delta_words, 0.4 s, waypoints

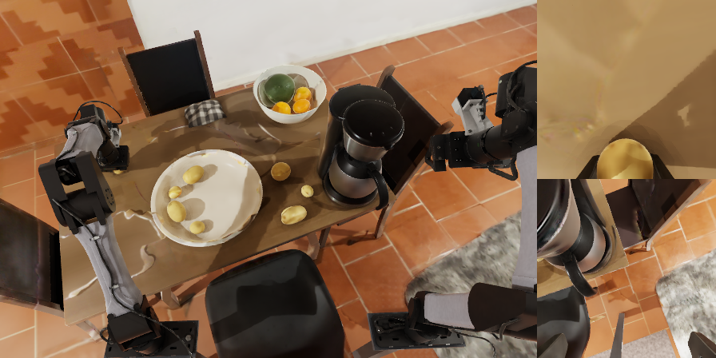R 368 538 415, -2 88 48, 100 0 4, 92. L -484 830 606, -14 96 23, 98 11 15, 36. Camera 848, -1 83 56, 100 1 0

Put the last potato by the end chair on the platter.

R right 0 L right 64 up 85 near 3 tipaway 3 tipleft 1 close 36
